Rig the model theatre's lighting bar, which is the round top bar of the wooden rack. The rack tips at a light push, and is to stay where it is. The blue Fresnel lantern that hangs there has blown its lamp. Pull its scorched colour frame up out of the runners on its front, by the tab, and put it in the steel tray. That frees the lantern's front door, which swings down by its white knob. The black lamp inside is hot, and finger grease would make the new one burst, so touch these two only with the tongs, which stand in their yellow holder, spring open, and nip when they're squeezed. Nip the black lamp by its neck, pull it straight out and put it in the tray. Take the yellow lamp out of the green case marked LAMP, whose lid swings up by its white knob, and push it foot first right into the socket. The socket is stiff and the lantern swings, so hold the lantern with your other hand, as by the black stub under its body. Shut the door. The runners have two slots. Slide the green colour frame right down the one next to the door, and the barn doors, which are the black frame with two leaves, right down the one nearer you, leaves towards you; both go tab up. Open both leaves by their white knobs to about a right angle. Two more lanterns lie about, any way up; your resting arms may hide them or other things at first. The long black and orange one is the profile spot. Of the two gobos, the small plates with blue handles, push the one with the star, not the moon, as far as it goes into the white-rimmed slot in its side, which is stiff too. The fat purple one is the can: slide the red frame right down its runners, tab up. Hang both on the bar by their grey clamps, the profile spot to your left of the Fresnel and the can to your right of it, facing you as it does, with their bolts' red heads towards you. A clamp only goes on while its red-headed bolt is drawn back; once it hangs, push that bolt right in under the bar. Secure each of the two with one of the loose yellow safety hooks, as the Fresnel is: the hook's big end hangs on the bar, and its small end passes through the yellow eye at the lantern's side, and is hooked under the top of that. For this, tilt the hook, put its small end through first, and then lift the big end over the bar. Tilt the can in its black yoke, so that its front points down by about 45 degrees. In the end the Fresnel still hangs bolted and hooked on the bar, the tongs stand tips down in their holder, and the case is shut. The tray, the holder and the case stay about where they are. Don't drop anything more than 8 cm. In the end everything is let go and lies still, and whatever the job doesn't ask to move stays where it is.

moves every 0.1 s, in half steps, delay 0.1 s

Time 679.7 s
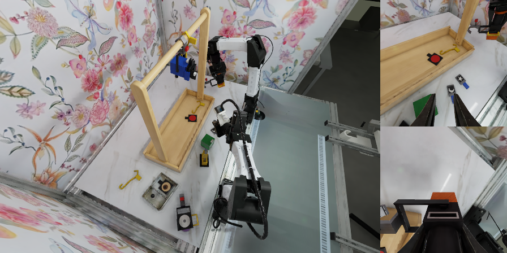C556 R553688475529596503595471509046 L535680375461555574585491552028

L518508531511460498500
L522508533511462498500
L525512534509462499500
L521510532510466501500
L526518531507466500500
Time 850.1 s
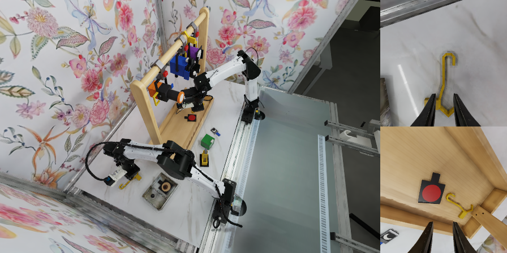C556 R505699415487596526484472595029 L422714313478594474422499562028

R457546486468524492500
R461542488473522492500
R467542493473522489505
R472536494473520489505
R481530496479516490500
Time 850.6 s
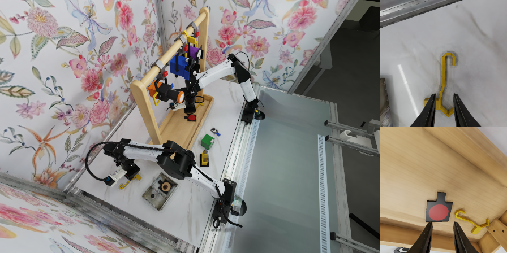C556 R496705414491599513495487599034 L422714313478594474422499562028

R496522501479516487500
R504516502480518484500
R511512505482518483500
R518514509482518481500
R522522507488512482500
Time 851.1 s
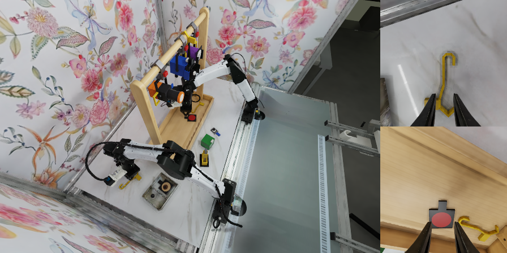C556 R495706415494600504504496600034 L422714313478594474422499562028

R518528502490508485500
R513532498493506486500
R513534498494504487500
R514532500495504489500
R513528501495504489500
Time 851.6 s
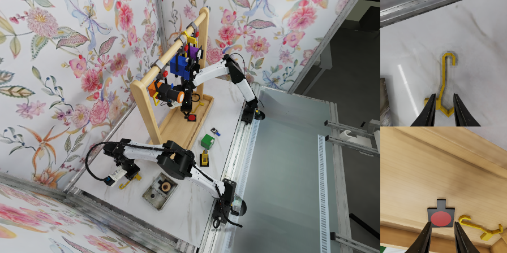C556 R496707415498600502506498600034 L422714313478594474422499562028

R513524501496504491500
R510520501496504491500
R510520501496504491500
R510520501496504491500
R510520501496504491500
R510520501496504491500
R508518502497504492500
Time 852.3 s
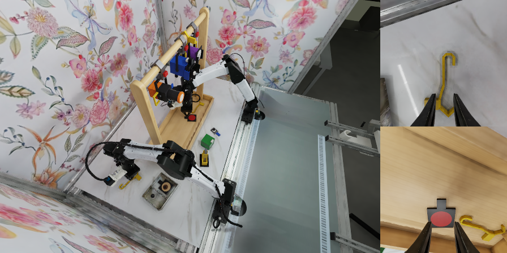C556 R496709415499600502506498600034 L422714313478594474422499562028

R507514503497504495500
R506514501497504495500
R507514503497502495500
R507512503498502494500
R507512503497502492500
R507512503498502494500
R506512501497502495500
R504510502497502495500
R504512502497502495500
R504510502497502495500
R504510502
R506510501
R504510502
R504510502
R504512502
R504510502
R498520501
R492530498
R486538497
R483538497
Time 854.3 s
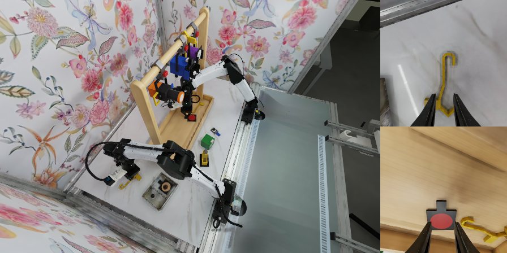C556 R496711415501600501507499600034 L422714313478594474422499562028

R483526497497504499500
R486520497
R488518496
R492518498
R494522499
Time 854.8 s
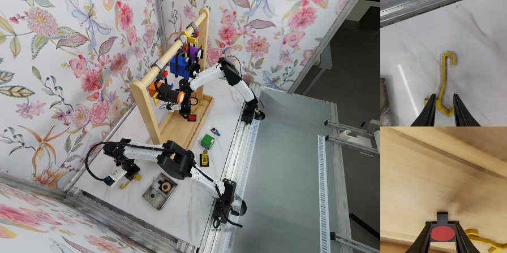C556 R494715415500600501507499600034 L422714313478594474422499562028

R497522499
R499524498
R502524499
R504522499
R507522500
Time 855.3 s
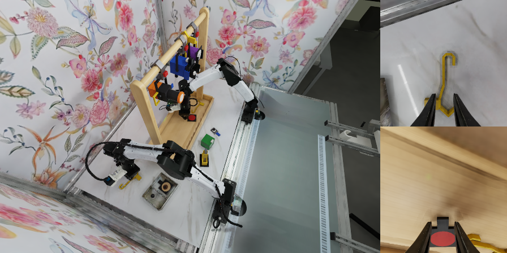C556 R493716415499600501508499600034 L422714313478594474422499562028

R507520500498502494500
R510520501498502494500
R510520501498502494500
R510518501497502492500
R510516501498502494500
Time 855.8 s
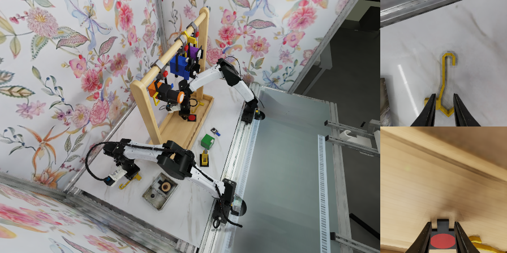C556 R493717415499600501508499600034 L422714313478594474422499562028

R507516500498502494500
R507516500498502494500
R508516502498502494500
R509516499498502494500
R509516499498502494500
R510516501498502494500
R508516502498502494500
R510516501498500494500
R510516501498500494500
R510516501497500492500
R510514501498500494500
R509514499498500494500
R507514500498502494500
R508514502498500494500
R507514500498500494500
R507514500498500494500
R507514500498500494500
R507514500498500494500
R507514500498500494500
R506512501
R503506501
R503504501
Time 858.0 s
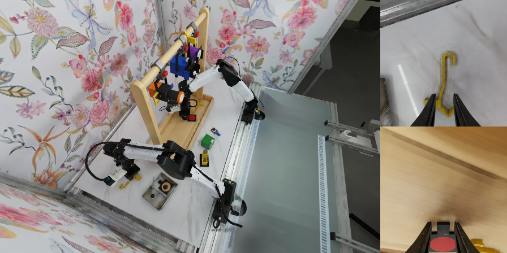C556 R493718415500600501508499600034 L422714313478594474422499562028

R503504501
R503504501
R503504501
R503504501499502498476
R503504501499502498476
R503504501499502498487
R503504501499500498494
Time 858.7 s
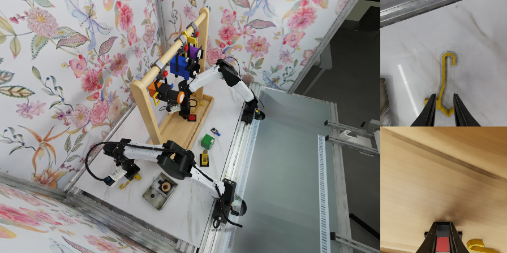C556 R493718415500600500508500600017 L422714313478594474422499562028

R503504501499500498494
R503504501501500497494
R503504501501500497504
R503504501
R503504501
R503504501
R504504502
R504504502
R506504501
R506504501
R506504501
R506504501
R506504501
R506504501
R506504501
R506504501
R506504501
R506504501
R506478501
R506456501
R504432502
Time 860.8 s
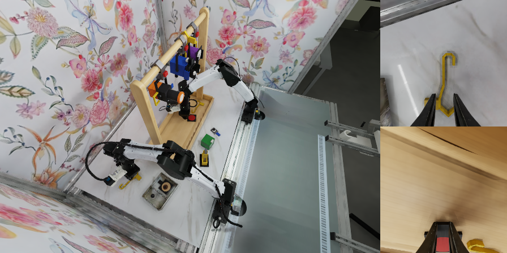C556 R494718415502600500508500600017 L422714313478594474422499562028

R497412499
R489414495504500509500
R491426494506500513500
R491446489513500516500
R481452486518502524500
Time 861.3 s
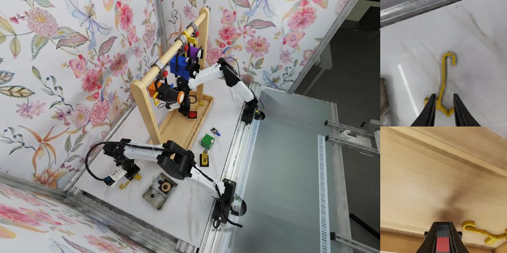C556 R495711415505600502508498600017 L422714313478594474422499562028

R470450477525498534500
R463450474528496542500
R456440477529490550500
R445428479527486559500
R443410473523482567500
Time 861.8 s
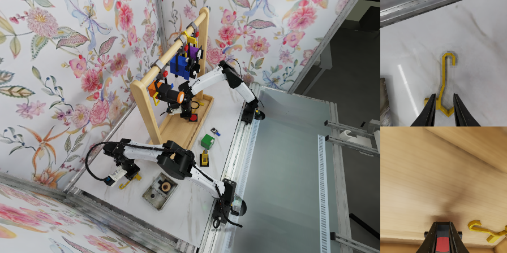C556 R495712410497599516503485599017 L422714313478594474422499562028

R442396464518478570500
R451378444511472570500
R455366429503468570500
R466358417499466568500
R477356412494464564500
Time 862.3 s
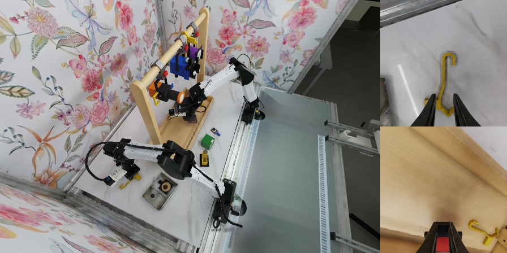C556 R494702399467592520489475596017 L422714313478594474422499562028

R486354413491466562500
R493354418487468557500
R504342420483468554500
R496368443485478546500
R506360441481478544500
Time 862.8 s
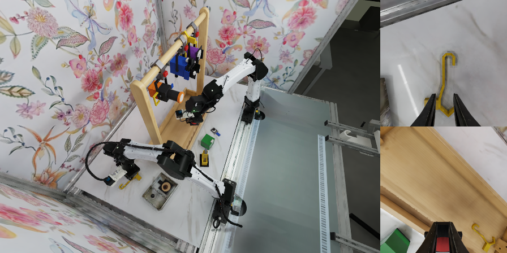C556 R498686384446584505473477593017 L422714313478594474422499562028

R518350440478476546500
R535334433475470548500
R524352446476476543500
R524342457473480547500
R529338464473480549500
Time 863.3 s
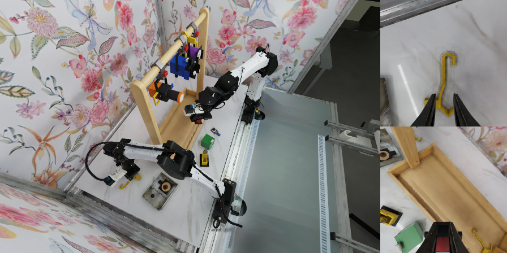C556 R503671376435576492464479591017 L422714313478594474422499562028

R538318474472482555500
R527340479475486548500
R528330491471490550500
R529330507472494552500
R523356506477496544500
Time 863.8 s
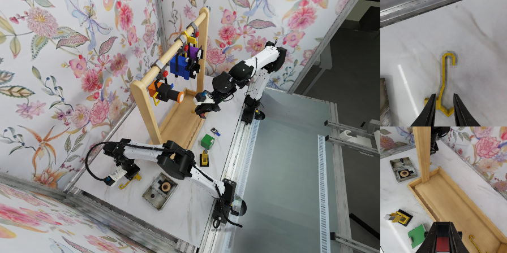C556 R510651373424562478458480589017 L422714313478594474422499562028

R528336517474500551500
R533326531472504555500
R527350526475504548500
R534334537472506552500
R541330550471510553500
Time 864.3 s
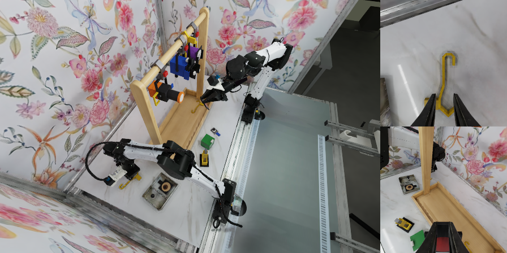C556 R516633377415545473461480590017 L422714313478594474422499562028

R534358540475508545500
R542344552471510550500
R539340563471516550500
R533362553474516544500
R533354564471520543500
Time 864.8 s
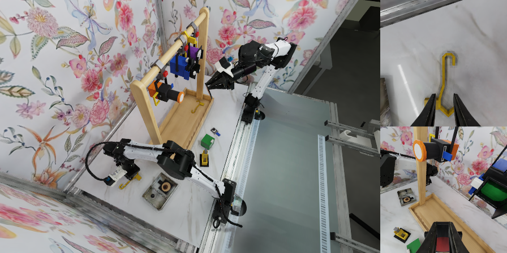C556 R520620383408531474467480592017 L422714313478594474422499562028

R527352573470526544500
R526364564472524541500
R525360577471530543500
R523360588470538542500
R521374578472532538500
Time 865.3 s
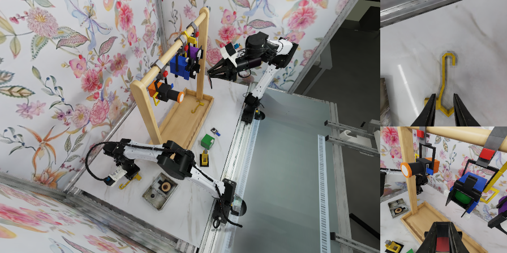C556 R521610390403521484480481596017 L422714313478594474422499562028

R523370585471536539500
R522376594471544539500
R523374607469552540500
R519382605470556537500
R519396600472554533500
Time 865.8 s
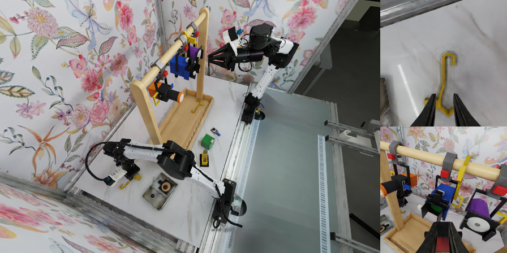C556 R521598402401509508507485599017 L422714313478594474422499562028

R523412581474542529500
R524424573474538527500
R526428567476536526500
R527430559476530526500
R527436554478526524500
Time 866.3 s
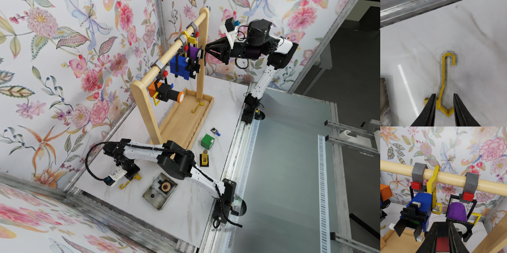C556 R518594409404506529528487595017 L422714313478594474422499562028

R526438553478522524500
R524436551476520526500
R523438545478514524500
R519440540478510524500
R518442538481508525500
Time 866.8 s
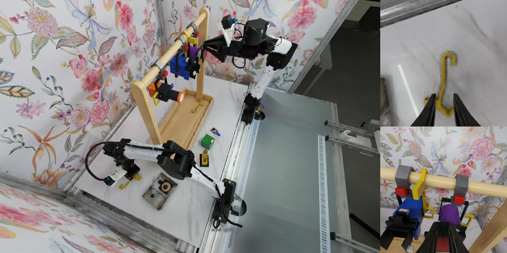C556 R517593413407505537536488593017 L422714313478594474422499562028

R518444534482506524500
R521444527482502524500
R523442521482500524500
R527442518481500525500
R528440517481500525500
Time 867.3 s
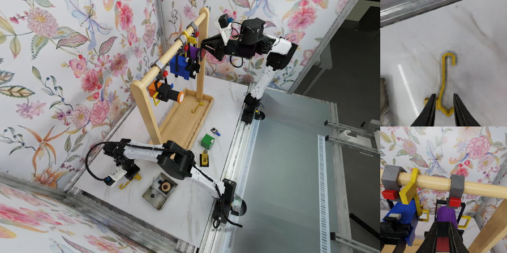C556 R515593415408506539538488592017 L422714313478594474422499562028

R529440519481500525500
R529440519482500524500
R529442519482500524500
R529444519482500524500
R529444519482500524500
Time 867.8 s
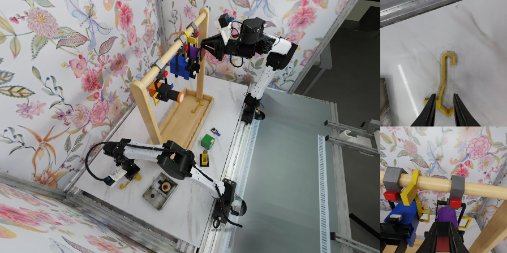C556 R515593415408505539538489592017 L422714313478594474422499562028

R529444519482500524500
R529444519482500524500
R529444519482500524500
R529444519482500524500
R529446519484500523500
R527452518486500519500
R518468512490500514500
R506484506494500509500
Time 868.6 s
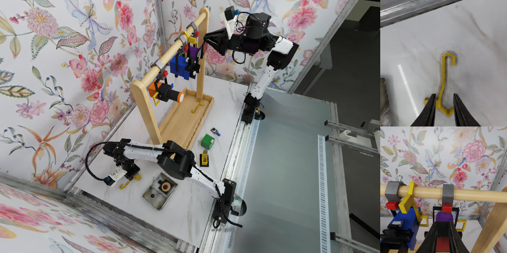C556 R519587417408500538538498592017 L422714313478594474422499562028

R501494502
hold
hold
hold
hold
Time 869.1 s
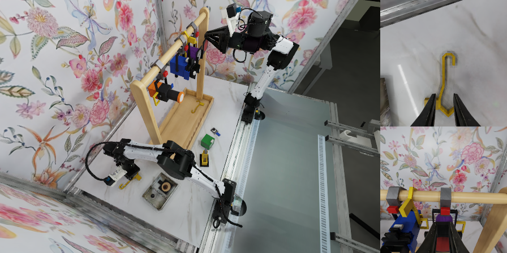C556 R519586417408499538538499592017 L422714313478594474422499562028

hold
hold
hold
hold
hold
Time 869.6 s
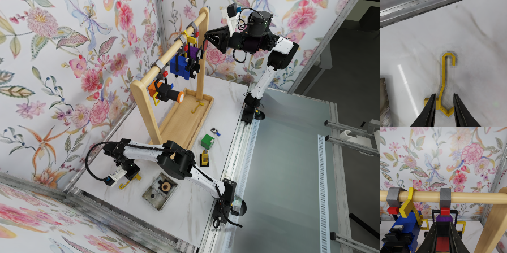C556 R519586417408498538538500592017 L422714313478594474422499562028

hold
R495502503
R489504505
R486506507499502498500
R482508502
R481510501497498499500
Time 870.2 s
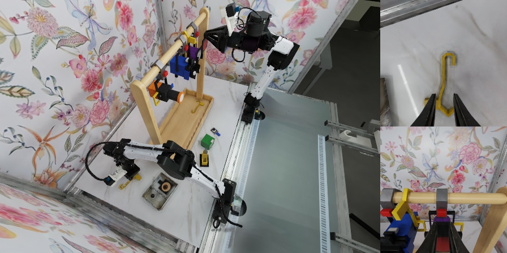C556 R518586420409498541541501591017 L422714313478594474422499562028

R477512498
R478512496
R477512494
R476512492
R477512491499496498500
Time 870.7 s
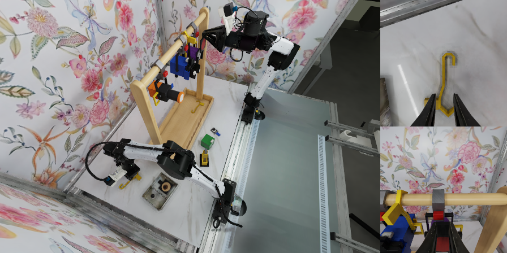C556 R516587422409498541541502591017 L422714313478594474422499562028

R481510489
R485510488
R486508490
R487508492
R489508491
